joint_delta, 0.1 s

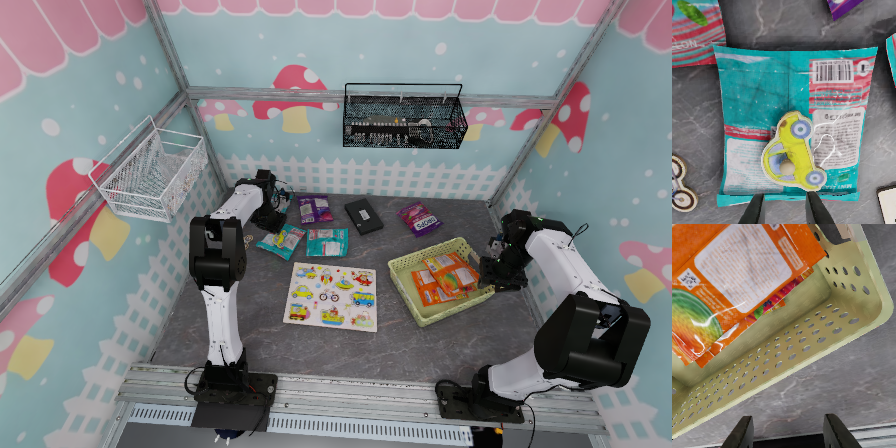R joints -11 89 74 -76 0 -1, 261 -354 144, -2 0 -100, -17 -98 1, 43. L joints -1 123 104 -59 3 19, 465 290 83, 20 -5 -98, -34 -94 -2, 25. Camera -117 55 833, 64 3 -77, 6 -100 1

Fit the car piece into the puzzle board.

R500500500500500500501 L500496489509499501500
